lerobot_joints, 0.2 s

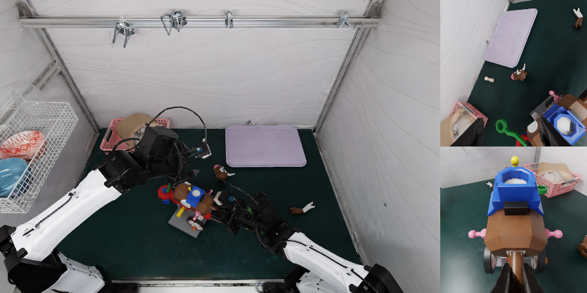R joints 43 58 24 11 -20 -12, 218 -52 168, 44 82 -38, 89 -46 2, 16. L joints -44 85 95 -49 -4 36, 299 22 330, 57 -49 -66, -82 -36 -45, 59. Camera -125 -61 900, 65 -1 -76, -1 -100 0
{"right_j1.pos": 42.5, "right_j2.pos": 58.4, "right_j3.pos": 23.6, "right_j4.pos": 11.4, "right_j5.pos": -20.3, "right_j6.pos": -12.3, "right_grip.pos": 17, "left_j1.pos": -43.8, "left_j2.pos": 85.3, "left_j3.pos": 94.8, "left_j4.pos": -49.1, "left_j5.pos": -3.8, "left_j6.pos": 35.9, "left_grip.pos": 65}

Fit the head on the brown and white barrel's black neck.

{"right_j1.pos": 42.5, "right_j2.pos": 58.4, "right_j3.pos": 23.7, "right_j4.pos": 11.2, "right_j5.pos": -20.2, "right_j6.pos": -12.3, "right_grip.pos": 0, "left_j1.pos": -35.9, "left_j2.pos": 93.6, "left_j3.pos": 96.9, "left_j4.pos": -44.3, "left_j5.pos": 12.1, "left_j6.pos": 61.7, "left_grip.pos": 65}
